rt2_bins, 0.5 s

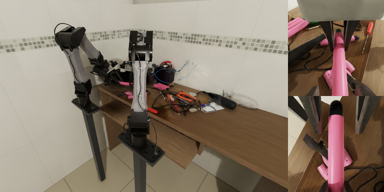R 271 104 95, -23 43 -87, 89 45 -1, 19. L 238 179 94, 40 -82 -42, -90 -44 0, 47. Camera -314 -545 490, 64 59 -49, 68 -74 0

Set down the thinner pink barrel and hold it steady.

0 129 128 129 129 126 128 238 128 128 128 127 128 128 249
